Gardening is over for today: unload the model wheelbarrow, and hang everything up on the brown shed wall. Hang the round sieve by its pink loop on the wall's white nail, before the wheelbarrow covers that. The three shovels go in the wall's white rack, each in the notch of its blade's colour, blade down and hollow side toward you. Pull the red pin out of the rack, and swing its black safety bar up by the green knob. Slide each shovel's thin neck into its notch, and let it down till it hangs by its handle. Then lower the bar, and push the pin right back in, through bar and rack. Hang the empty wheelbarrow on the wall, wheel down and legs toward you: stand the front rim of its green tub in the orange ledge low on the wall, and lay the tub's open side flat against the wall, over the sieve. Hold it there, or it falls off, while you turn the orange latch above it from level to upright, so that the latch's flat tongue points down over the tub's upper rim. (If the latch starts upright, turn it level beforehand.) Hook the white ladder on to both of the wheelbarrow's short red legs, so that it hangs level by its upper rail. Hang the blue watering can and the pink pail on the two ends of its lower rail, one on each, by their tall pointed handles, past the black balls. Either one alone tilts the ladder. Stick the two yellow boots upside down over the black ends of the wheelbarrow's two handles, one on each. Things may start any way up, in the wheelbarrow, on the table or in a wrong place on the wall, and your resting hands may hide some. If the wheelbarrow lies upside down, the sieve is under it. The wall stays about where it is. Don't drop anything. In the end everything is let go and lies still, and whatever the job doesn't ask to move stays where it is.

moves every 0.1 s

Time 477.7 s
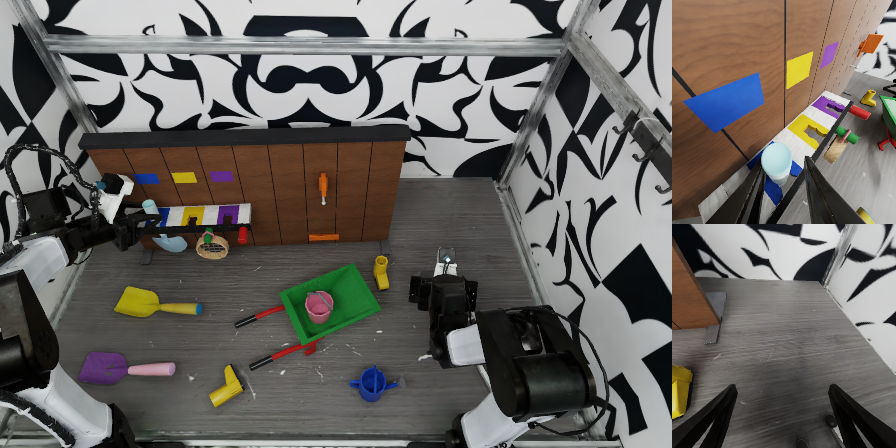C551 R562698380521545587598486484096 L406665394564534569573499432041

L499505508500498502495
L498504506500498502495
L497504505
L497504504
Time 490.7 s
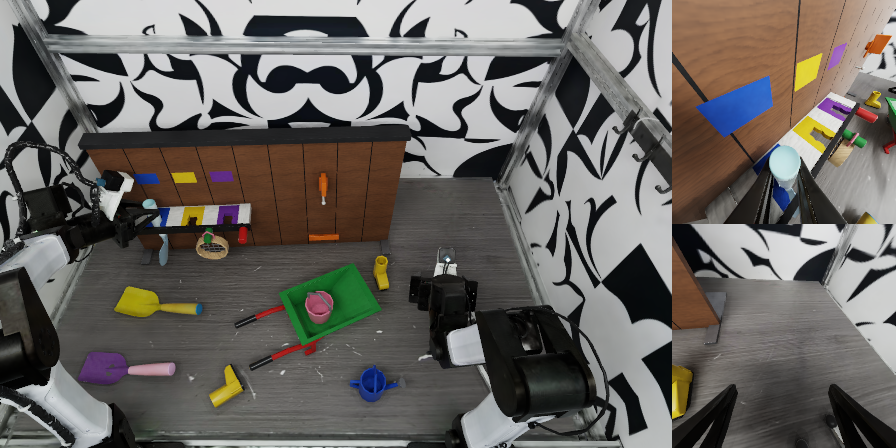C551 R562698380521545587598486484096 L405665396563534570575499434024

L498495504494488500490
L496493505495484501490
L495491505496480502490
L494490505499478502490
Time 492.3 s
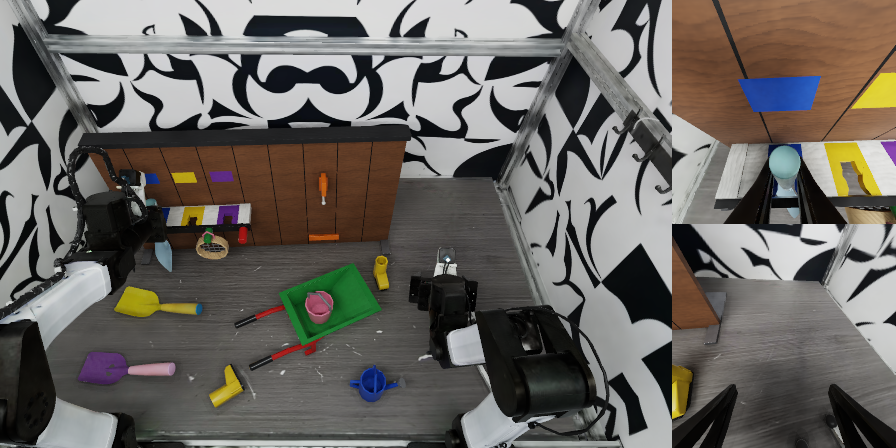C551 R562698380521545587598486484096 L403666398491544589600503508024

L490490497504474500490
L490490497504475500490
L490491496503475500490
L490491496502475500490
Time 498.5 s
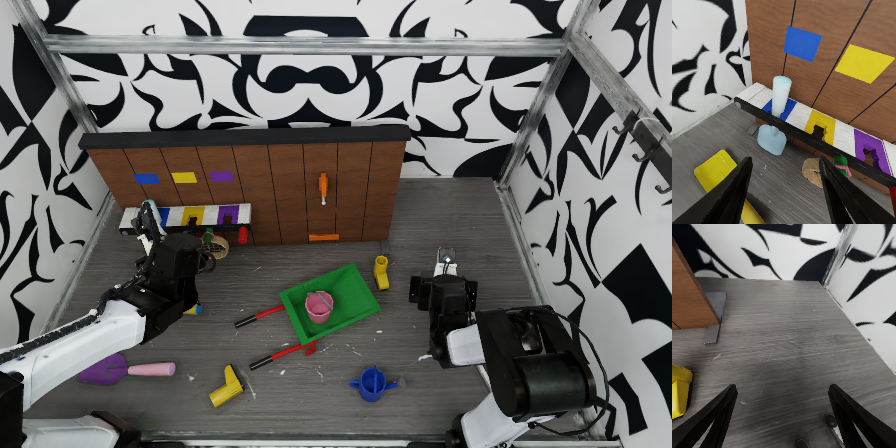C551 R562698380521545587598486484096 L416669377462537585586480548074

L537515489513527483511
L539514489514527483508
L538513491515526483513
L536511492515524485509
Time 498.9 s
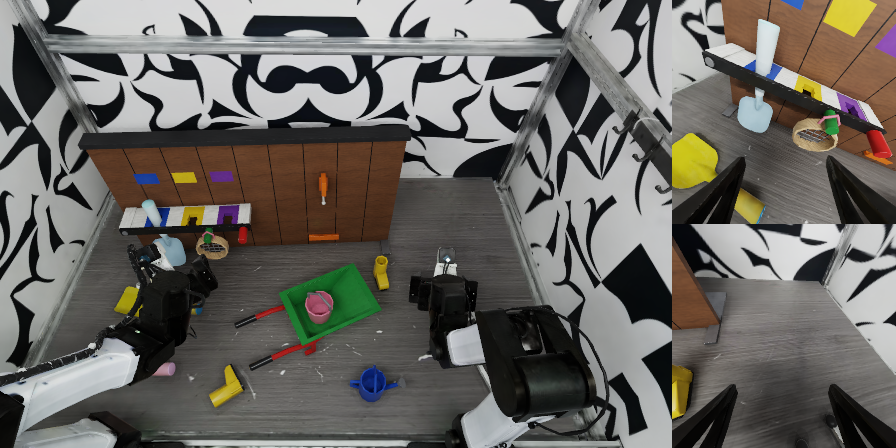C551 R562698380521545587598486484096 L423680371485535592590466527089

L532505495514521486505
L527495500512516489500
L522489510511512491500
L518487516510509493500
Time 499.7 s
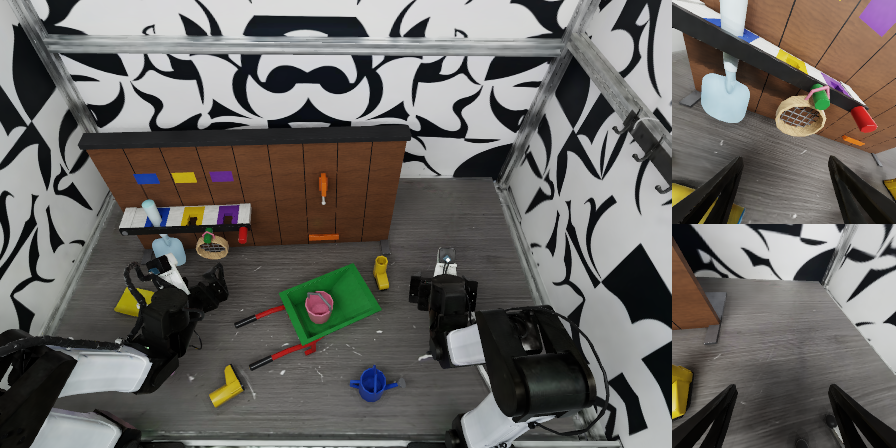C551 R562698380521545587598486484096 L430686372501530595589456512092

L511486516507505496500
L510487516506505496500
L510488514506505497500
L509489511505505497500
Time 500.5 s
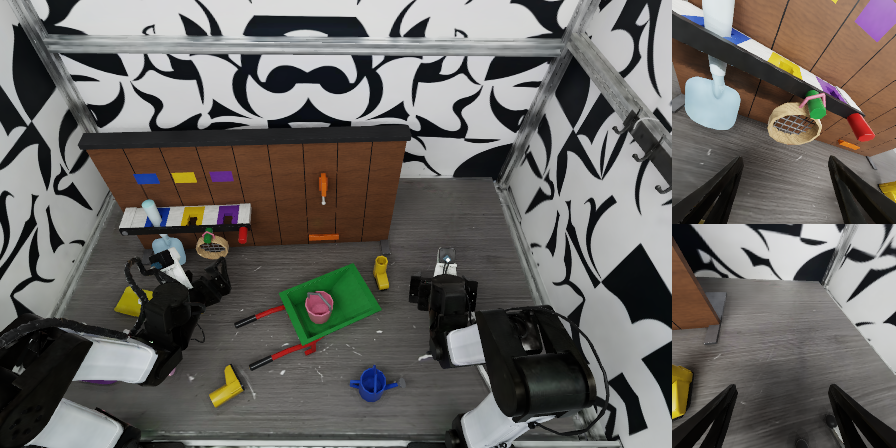C551 R562698380521545587598486484096 L431685376505527596588454509092

L506491505504503499500
L504493503503502499500
L503497501
hold
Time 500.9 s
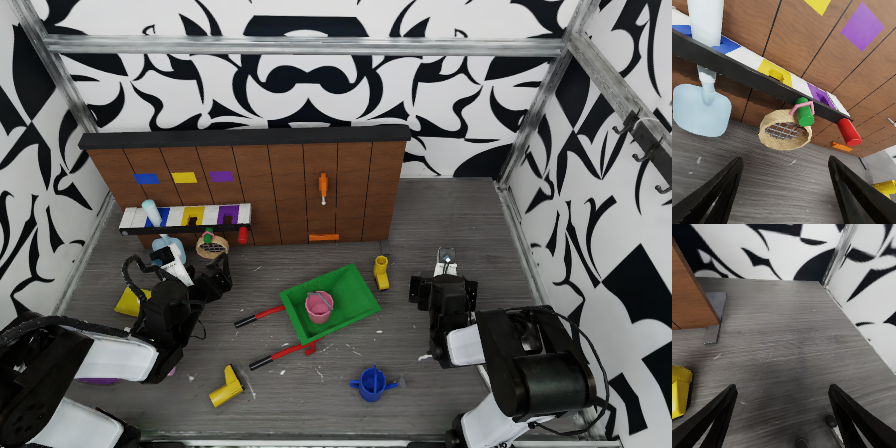C551 R562698380521545587598486484096 L433683377507523597588452505092

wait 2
L500502499
L500502500
L499502500
hold
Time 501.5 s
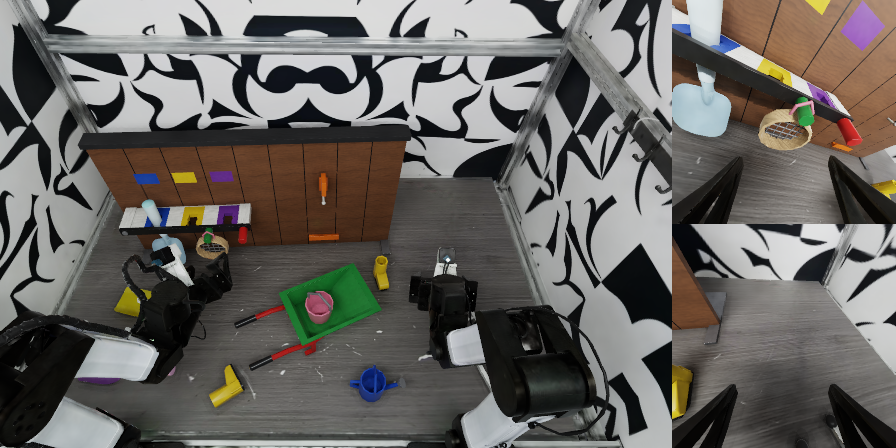C551 R562698380521545587598486484096 L433683377507524597588453505092

hold
hold
L500502508
L501504516499499499500
L501504520500498498500
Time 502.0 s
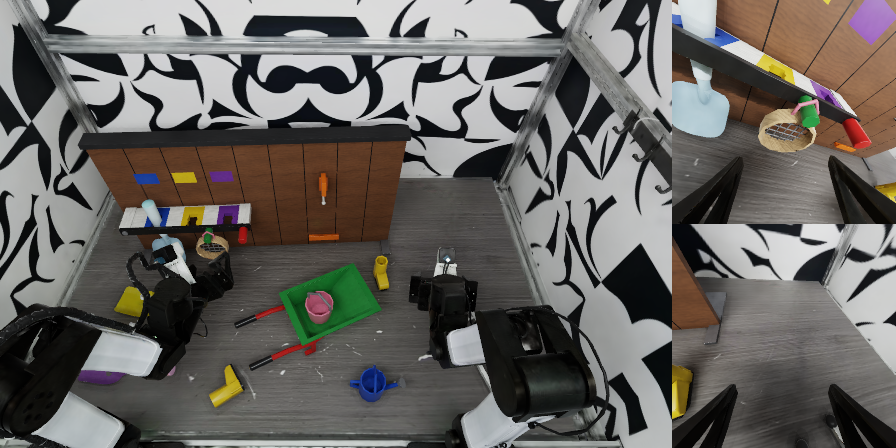C551 R562698380521545587598486484096 L433685379506525597588453506092

L501500519501498497500
L500498515501499497500
L500498513501499497500
L500498511501499497500
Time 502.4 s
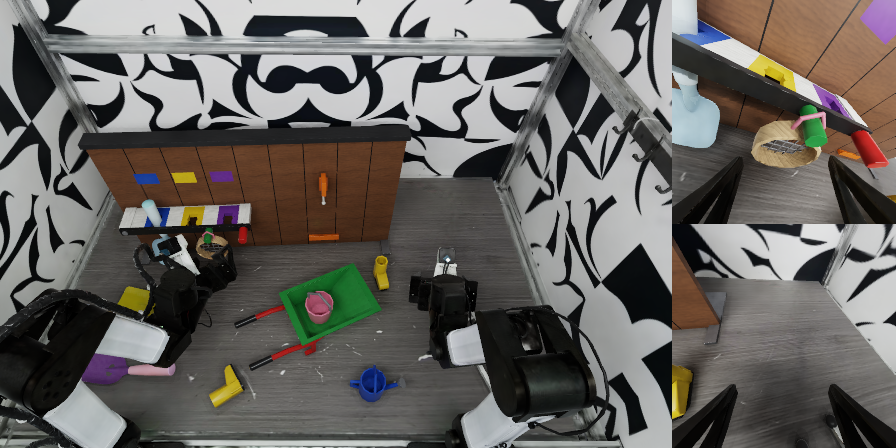C551 R562698380521545587598486484096 L433685384506525597588453507092

L500501510
L499501510
L499500510
L500498508
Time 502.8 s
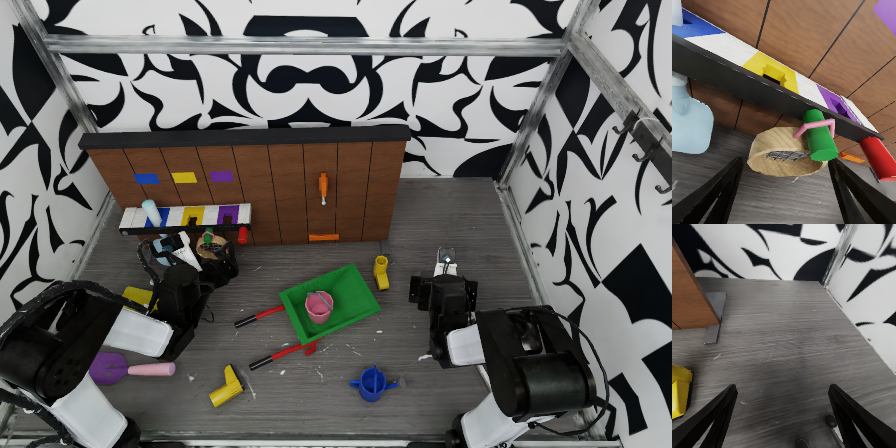C551 R562698380521545587598486484096 L434686387505525597588453507092

L500498505
L499498502
L499499502
L498499501
L498499501
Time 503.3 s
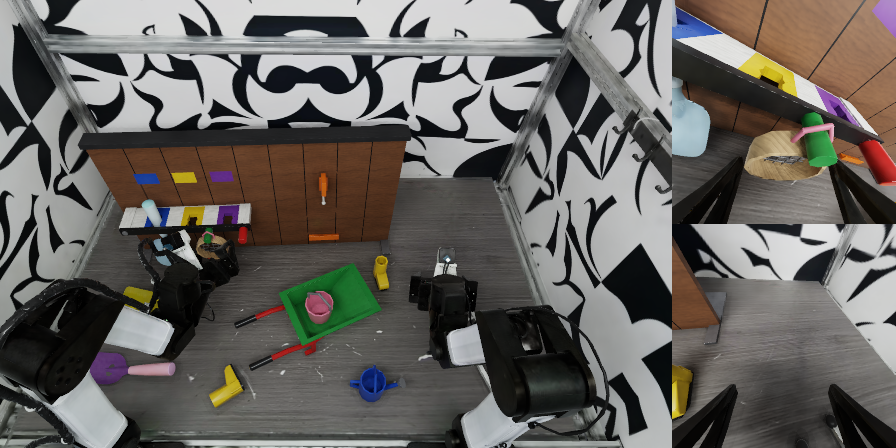C551 R562698380521545587598486484096 L434686387506525597588452507092

hold
hold
hold
L500500501500500500469
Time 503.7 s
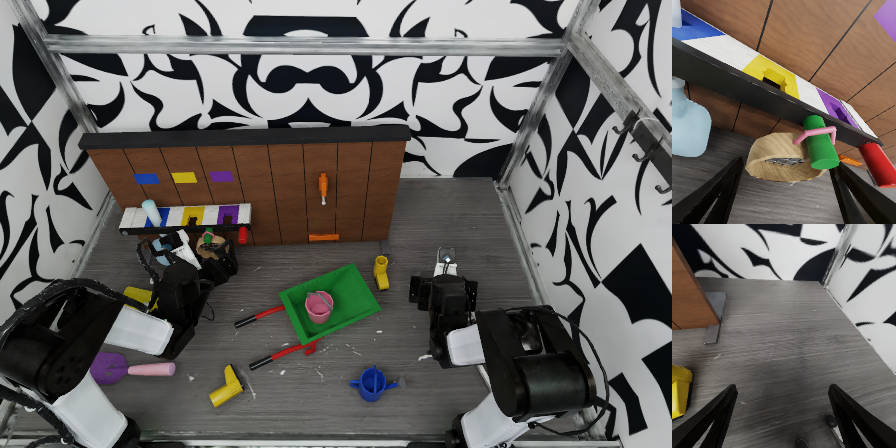C551 R562698380521545587598486484096 L433686388506524597587451507085

L500500501500500500469
L500500500500500500483
L500500500500500500494
L500500500500500500494
L500500500500500500494
L500500500500500500504
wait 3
L501500491
L501499483
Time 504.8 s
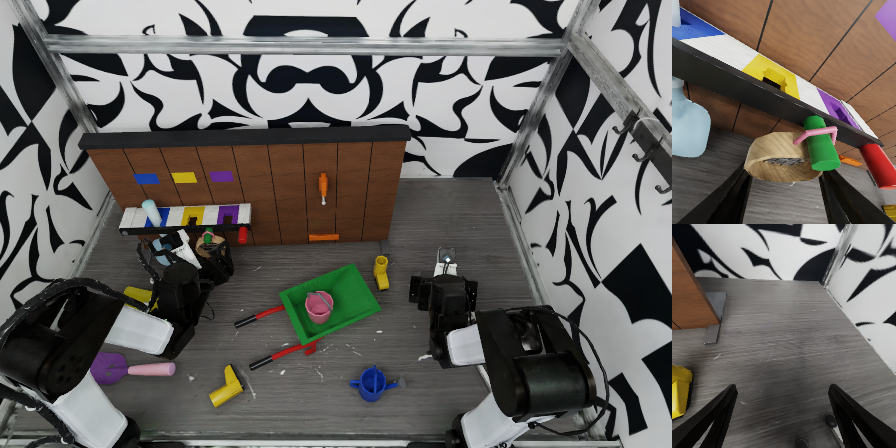C551 R562698380521545587598486484096 L433686388506524597587451507067

L502500474
L500500469
L503498463
L505497460
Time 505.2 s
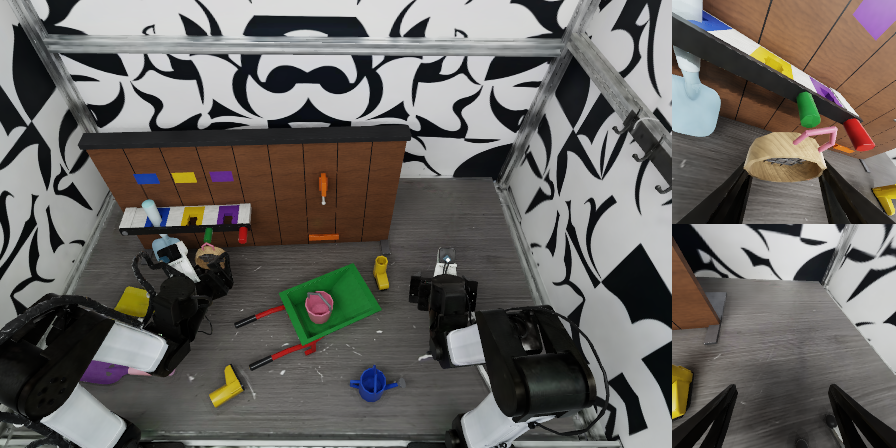C551 R562698380521545587598486484096 L435685378508524597587450505067

L516492470498498500500
L525491483495497500500
L531492493493496500500
L519497497493495501500
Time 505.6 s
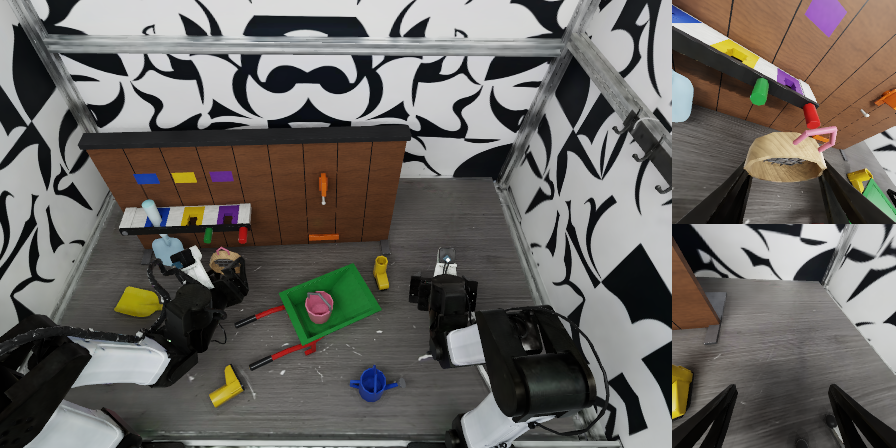C551 R562698380521545587598486484096 L447680374512524596585448502067

L517500499492494501500
L520503501491494502500
L529498504492495502500
L523501502493497502500
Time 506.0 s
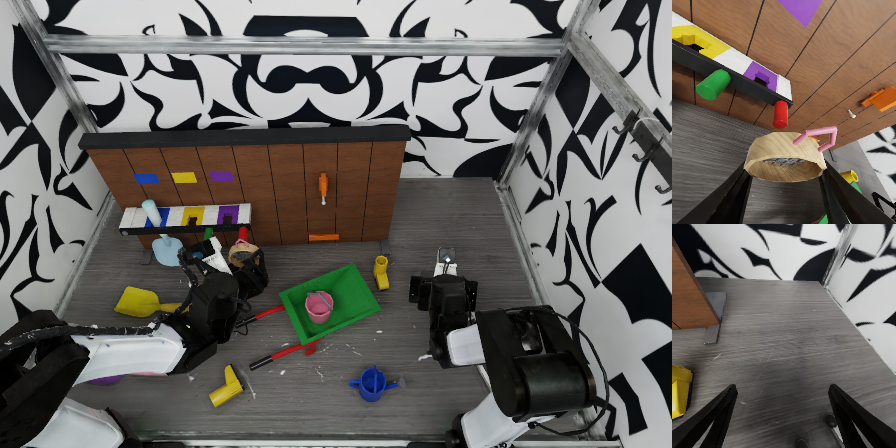C551 R562698380521545587598486484096 L457676376512527595584445505067

L520509503492496504500
L521512505491495504500
L530510510492496504500
L523507505494497503500
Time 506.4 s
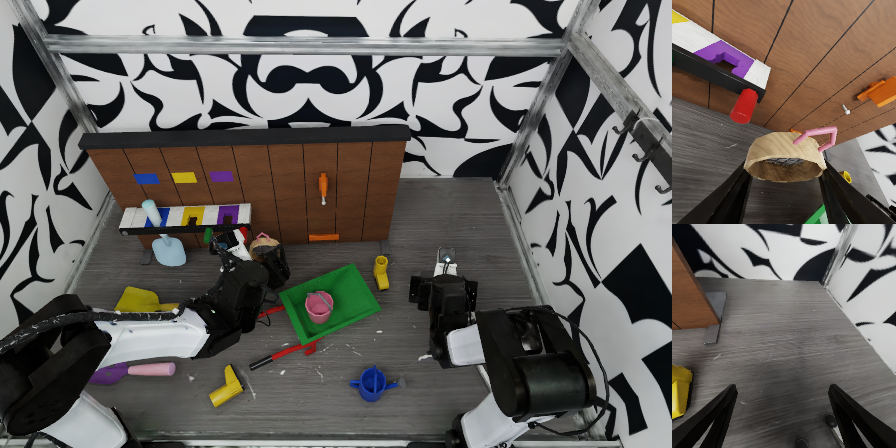C551 R562698380521545587598486484096 L468676379512532594583446508067

L520508507494496504500
L521510510494496504500
L530510515494497504500
L522509509495497504500
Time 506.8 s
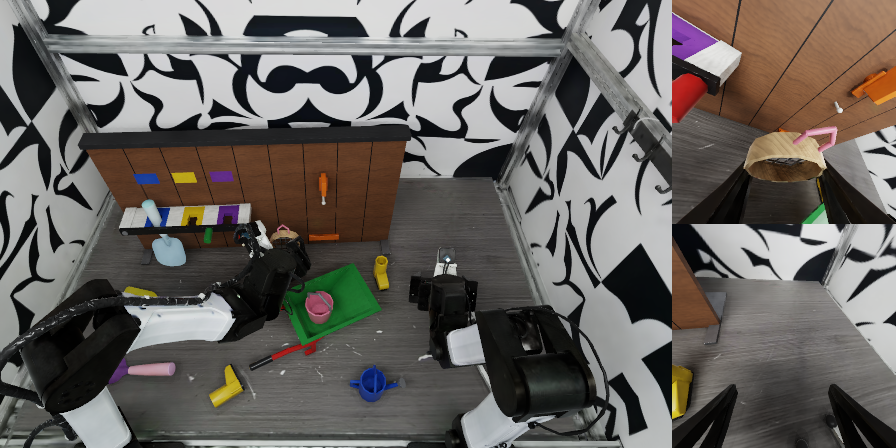C551 R562698380521545587598486484096 L478677384511535593583445511067

L520511509495497505500
L521513512494497505500
L526513517495497505500
L520513511495498505500
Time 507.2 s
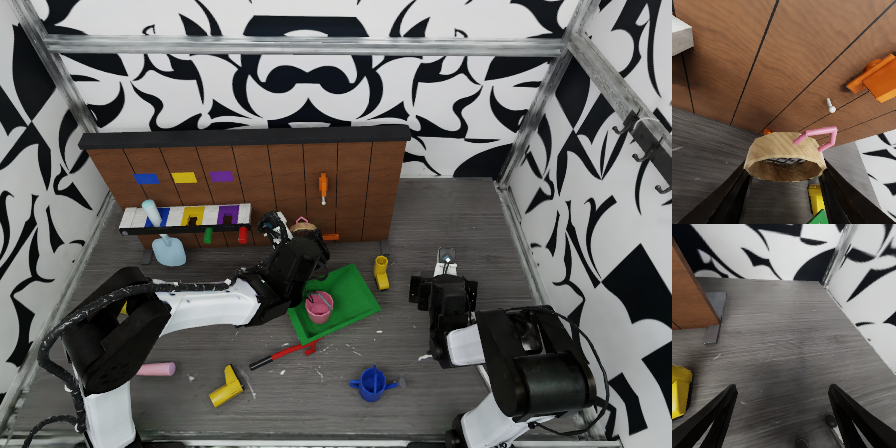C551 R562698380521545587598486484096 L487678391511538592583445513067

L515513507495498506500
L511513506496498506500
L512512507497498505500
L510513505497498505500
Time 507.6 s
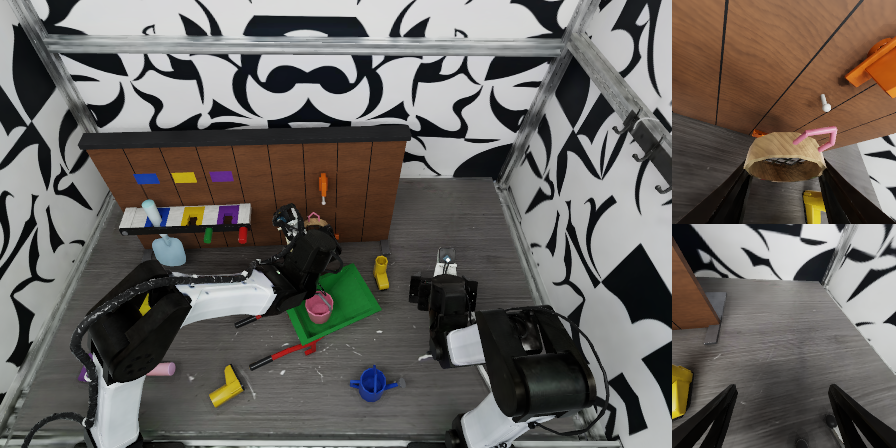C551 R562698380521545587598486484096 L492680395511540591583446514067

L507512503497498505500
L505510502497498505500
L504508501497498505500
L504509501497498505500
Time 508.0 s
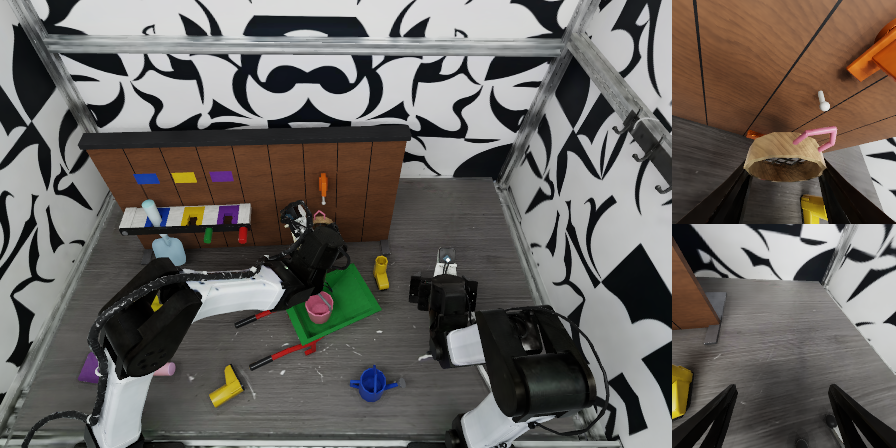C551 R562698380521545587598486484096 L495681397510541591583447515067

L504510501497498505500
L504510501497498505500
L502510498498498505500
L499509496498499505500
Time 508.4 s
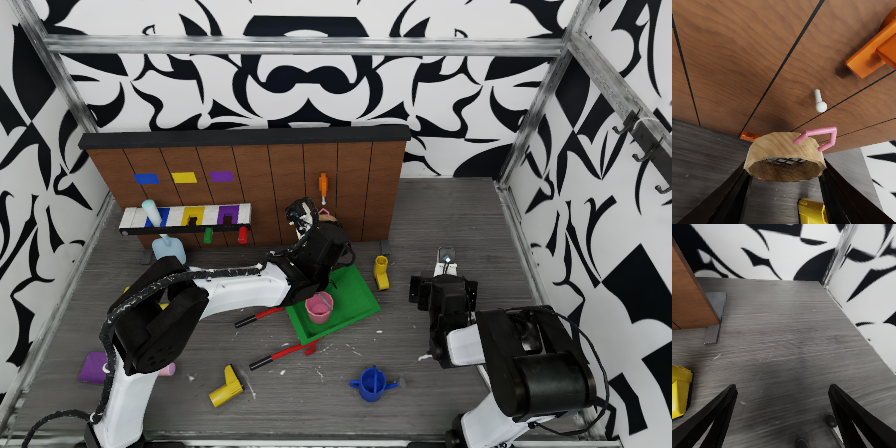C551 R562698380521545587598486484096 L497681398510541591583447515067

L498508495498498505500
L497508495498498505500
L497508495498498505500
L498507496498498504500
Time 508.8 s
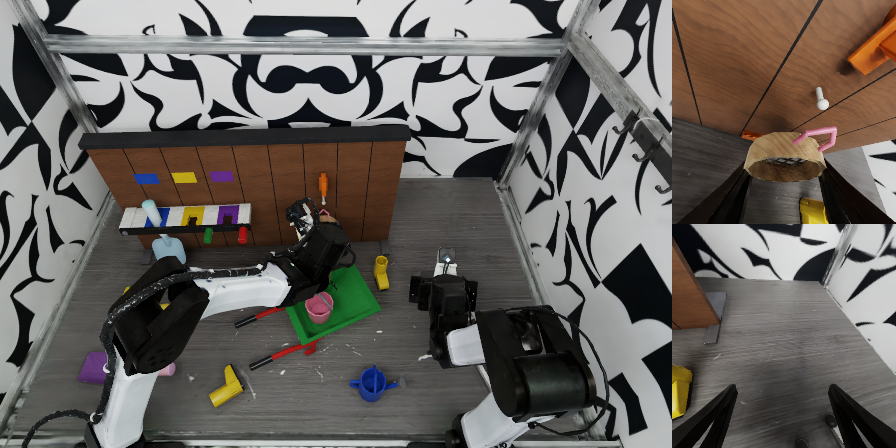C551 R562698380521545587598486484096 L497682398509542590584448516067

L498506496499499504500
L498504498
L497502499
L498502500
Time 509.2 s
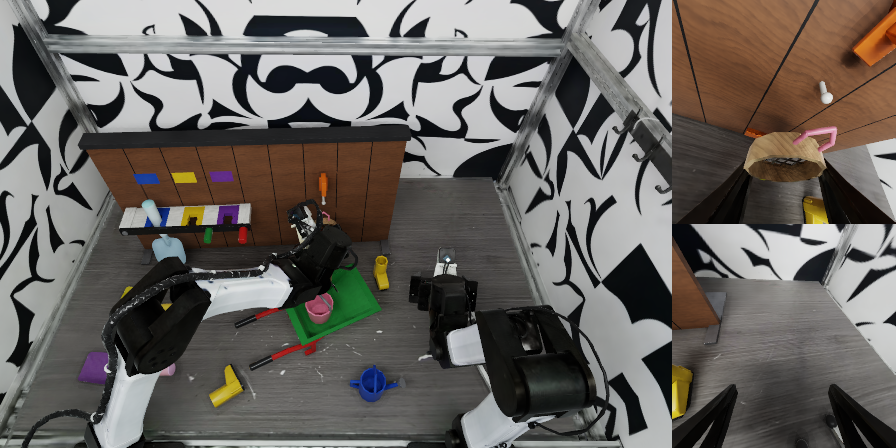C551 R562698380521545587598486484096 L497683397507543590585450517067

L499502500
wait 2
L500500503
L500499505
L500498508
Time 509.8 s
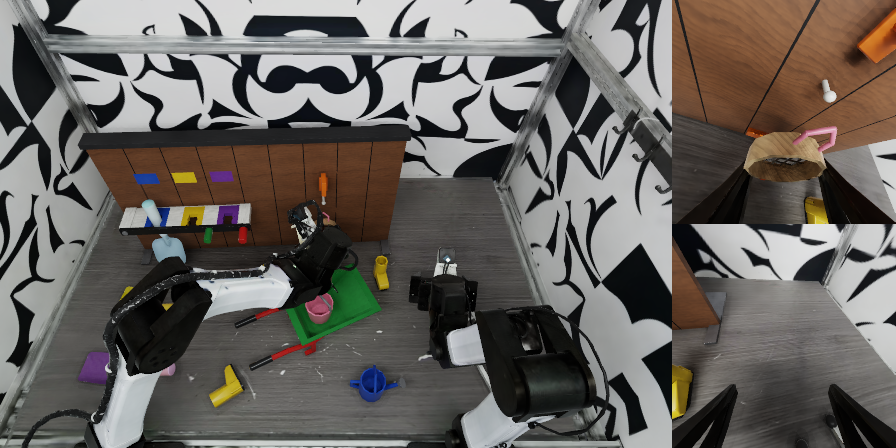C551 R562698380521545587598486484096 L497684397507543590585451517067

L501495510
L503493511
L502493509
L500494510
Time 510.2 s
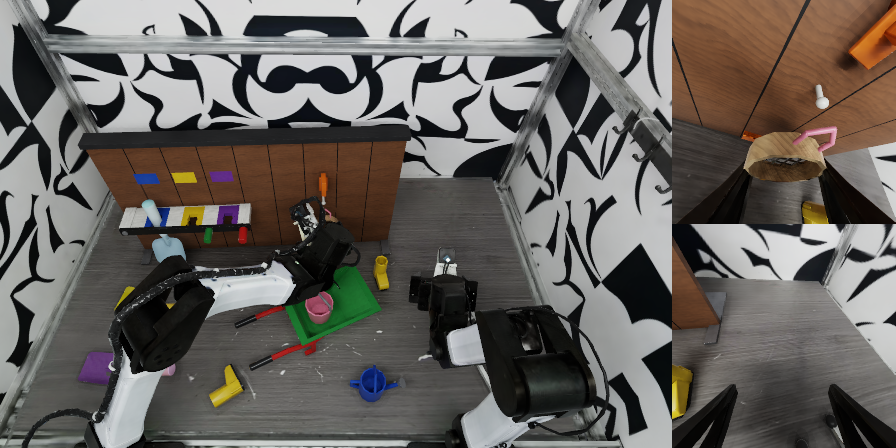C551 R562698380521545587598486484096 L497683399507542590585451517067

L499495510
L500495511
L501494512
L502495510
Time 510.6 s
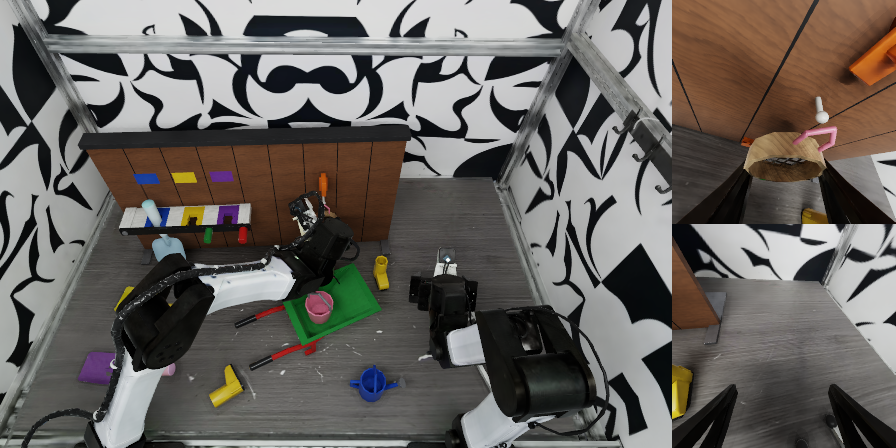C551 R562698380521545587598486484096 L497682402506542590585451518067

L502495509
L502495510
L502495511
L501494512
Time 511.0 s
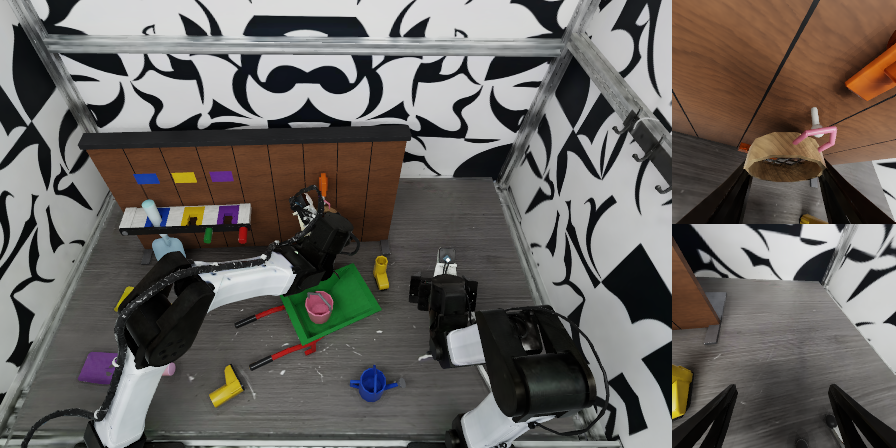C551 R562698380521545587598486484096 L497680404506542590585451518067

L501496509
L502497506
L503498504
L503498503
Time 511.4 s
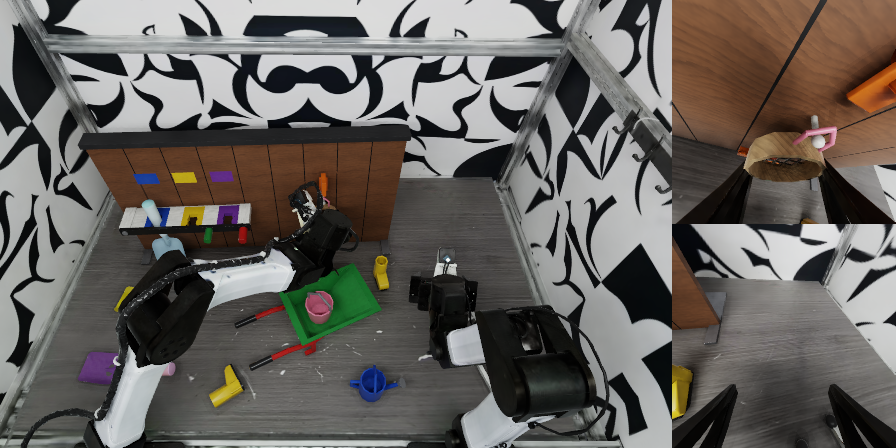C551 R562698380521545587598486484096 L496680405505543590586451518067

L503498503
L503497503
L502497503
L501498503
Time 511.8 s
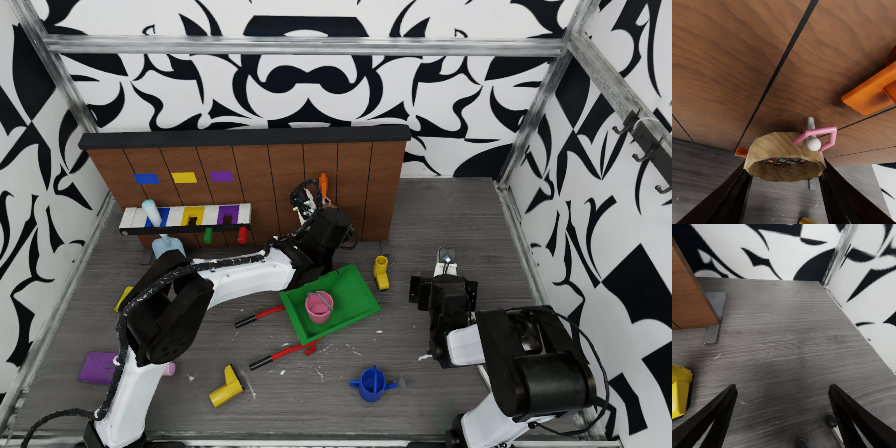C551 R562698380521545587598486484096 L497680406507543590586451516067

hold
hold
hold
hold
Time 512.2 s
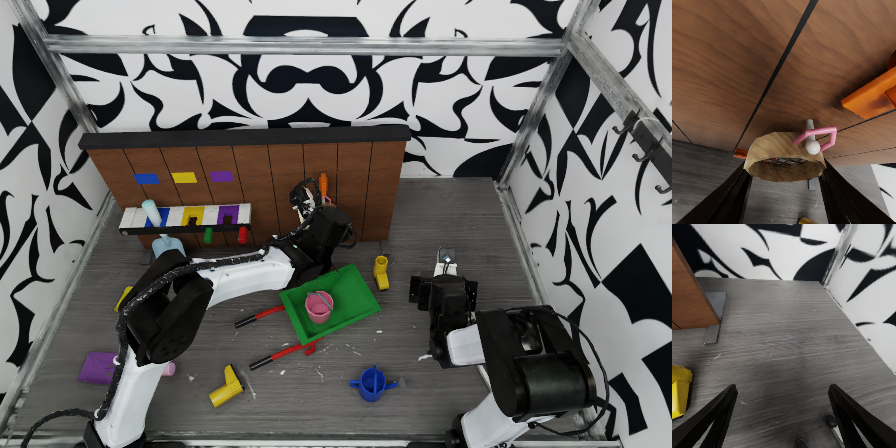C551 R562698380521545587598486484096 L497680406508543590586451516067

L499504501
L497508503
L497507503
L498505503
L499502501501500499518
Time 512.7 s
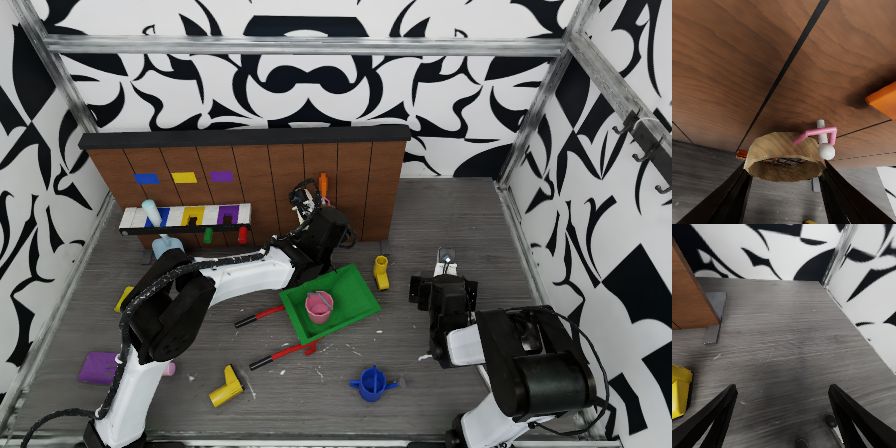C551 R562698380521545587598486484096 L496682407507544589586452517070

L500500500501500499518
L500500500501500499512
hold
hold
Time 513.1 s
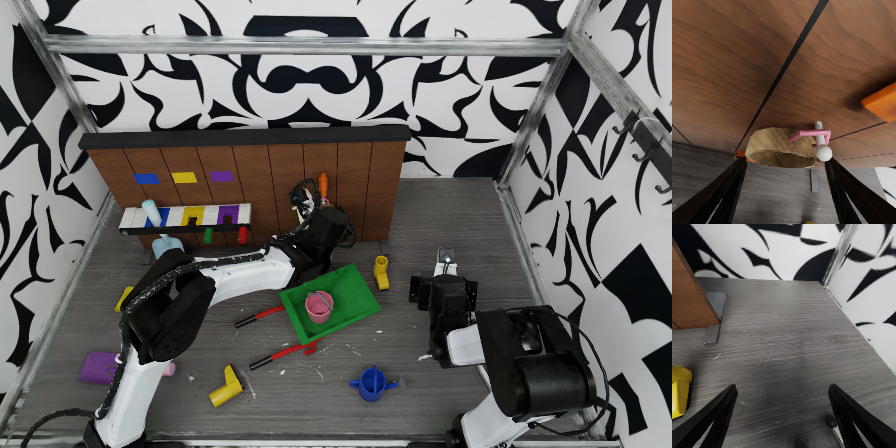C551 R562698380521545587598486484096 L497681407508543590586451516084

L499502499
L499503499
L499503499
L498496486
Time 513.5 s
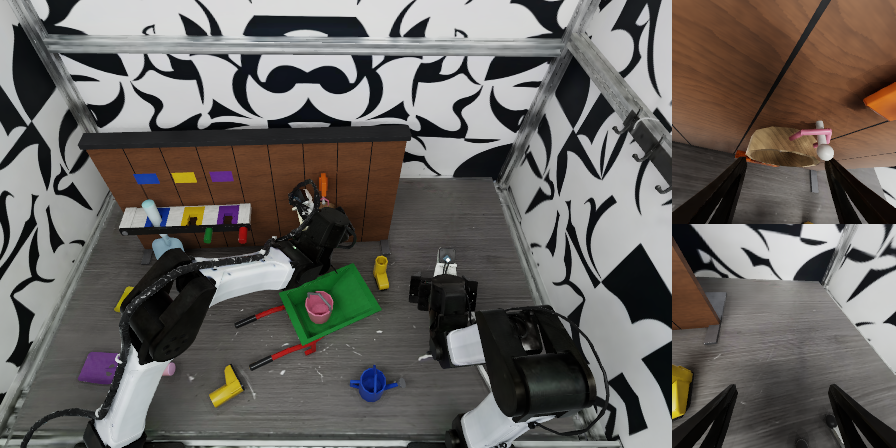C551 R562698380521545587598486484096 L497682407508543590585451516084

L497489472
L496485470
L499462473507499502490
L500447480513498505490
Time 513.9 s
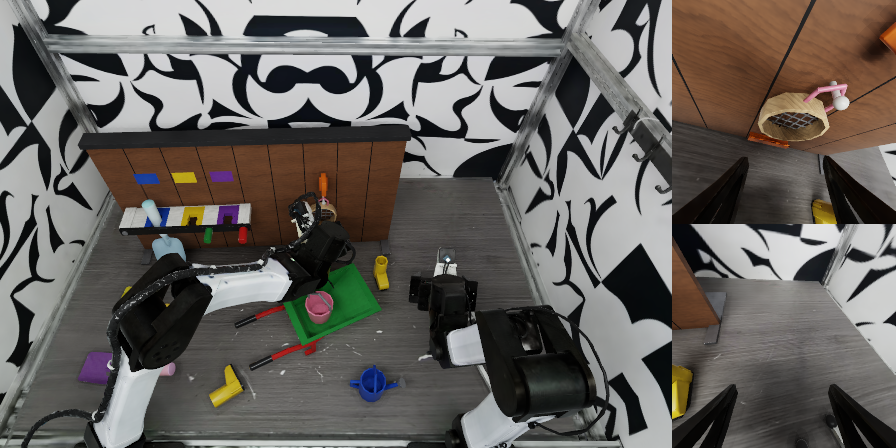C551 R562698380521545587598486484096 L496684399508545589588456515078

L497444486517496511483
L495446491519495517488
L494447495520495520484
L493447495521495521490
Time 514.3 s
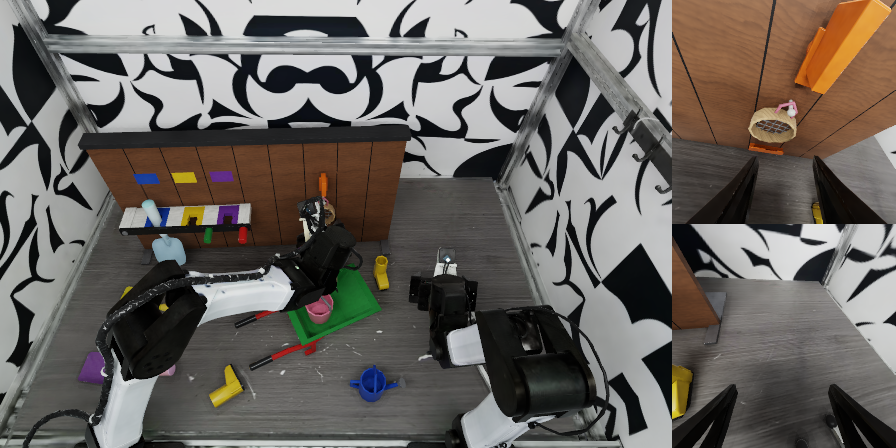C551 R562698380521545587598486484096 L497674396502532595595469509057

L493446495521495521485
L494444494522495521489
L496442494522496521481
L496443493522496521486
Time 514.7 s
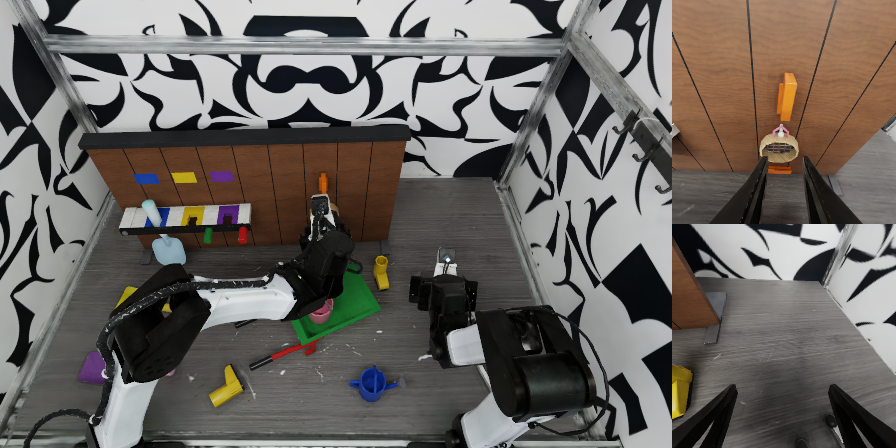C551 R562698380521545587598486484096 L497664396496513599599490505034

L496454494516496514492
L496467495511496508500
L497479496506497503500
L498486496503498501500
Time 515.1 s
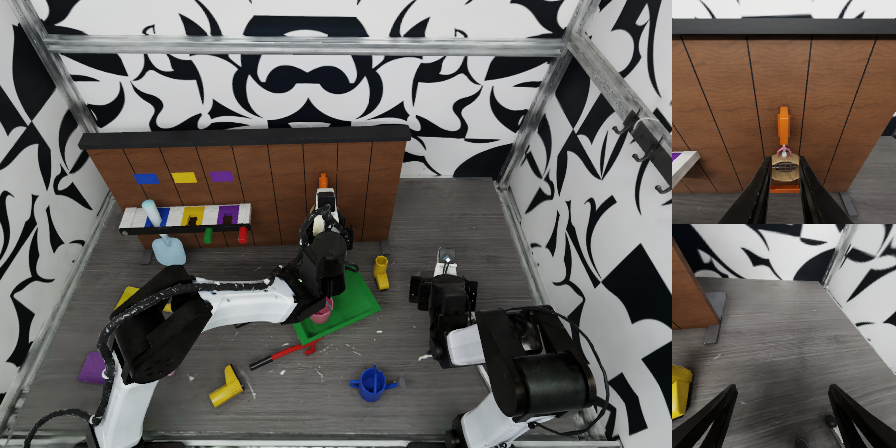C551 R562698380521545587598486484096 L497656395494502600600499507030

L499491496
L500492496
L500493497
L500493497
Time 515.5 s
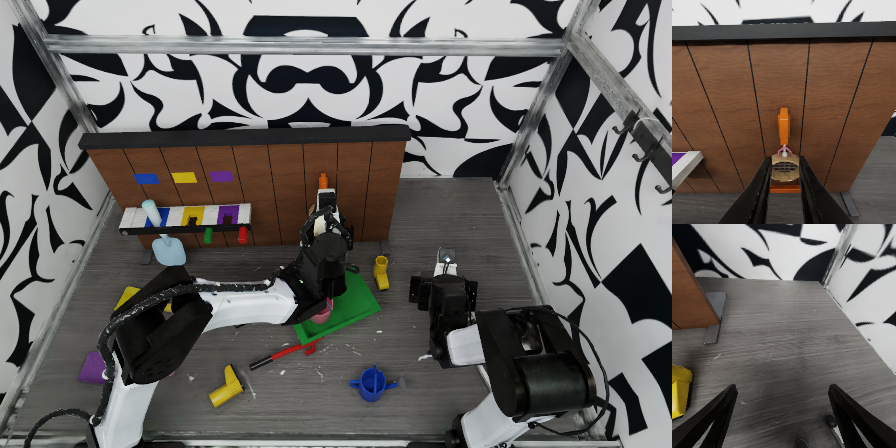C551 R562698380521545587598486484096 L497656395493501600600501507030

L499493499
L499493499
L499494499
L499494500
L499494500
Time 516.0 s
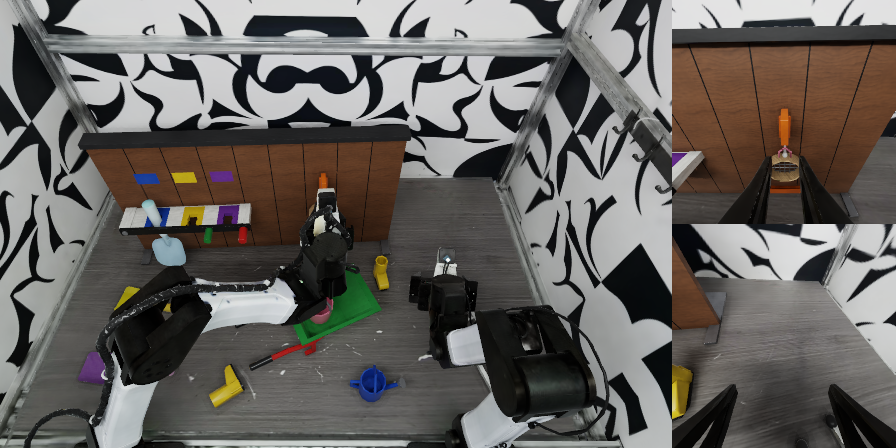C551 R562698380521545587598486484096 L497655395492501600600500508030

L500496500
hold
hold
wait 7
L500500509
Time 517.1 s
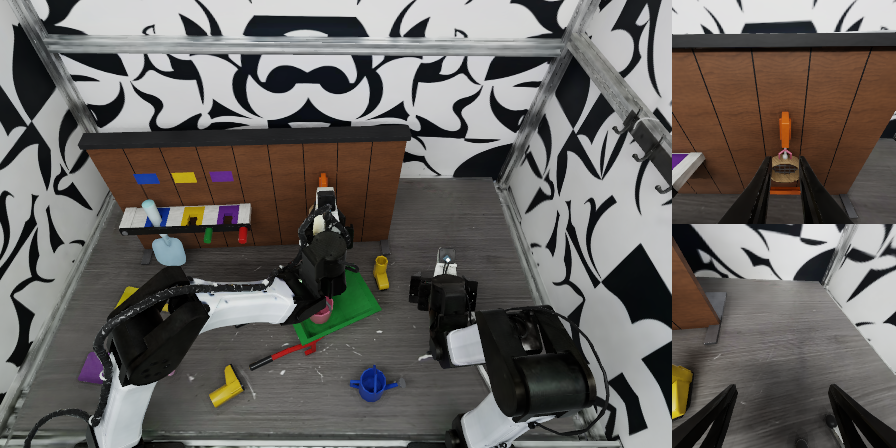C551 R562698380521545587598486484096 L496654394492501600600500508030

L499499516
L498499520
L499504520
L500512518498501503500
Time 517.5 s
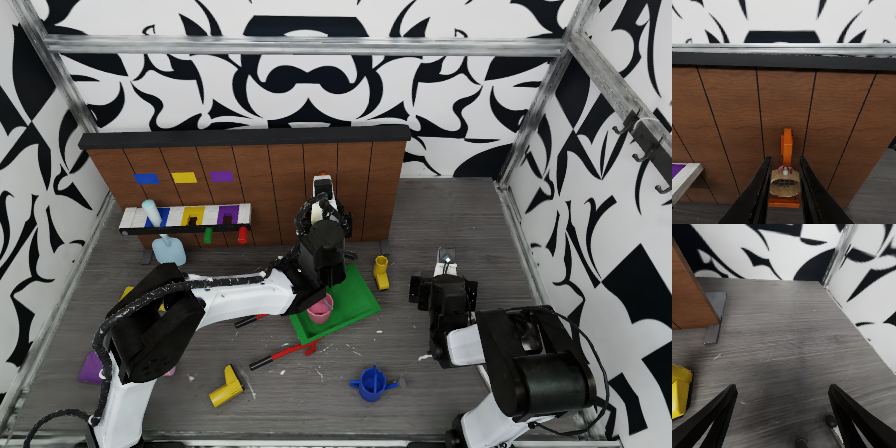C551 R562698380521545587598486484096 L495649398491499600600496509030

L503517516498502504500
L505520515497502504500
L505520515497502504500
L504519516497502504500
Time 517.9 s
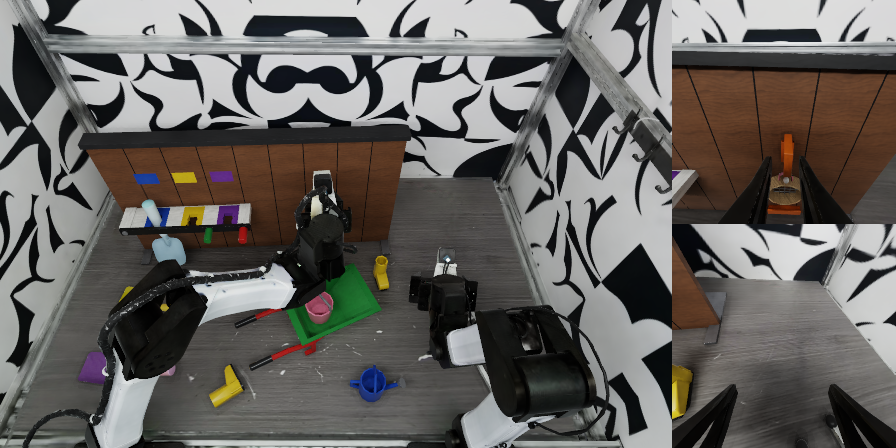C551 R562698380521545587598486484096 L495649401491499600600497508030

L504517515498502504500
L504518513498502504500
L505519510498501504500
L505519507498501504500
